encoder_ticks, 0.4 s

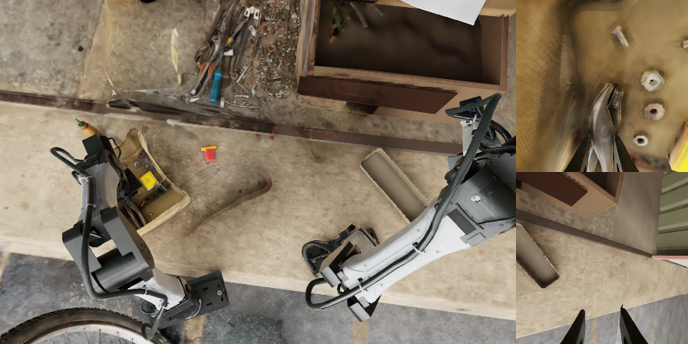R joints -69 65 108 -88 1 -62, 72 -424 397, 24 -67 -70, -22 -74 63, 30. L joints 11 108 70 -51 -11 -14, 321 315 30, -2 20 -98, 41 -89 -19, 22. Camera 16 20 972, 27 -9 -96, -31 -95 0
1260,2790,3280,1043,2063,1340,30,2170,3272,2840,1465,1923,1892,22

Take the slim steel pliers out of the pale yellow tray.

1260,2790,3280,1043,2063,1340,30,2047,3295,3128,1194,1966,1747,0
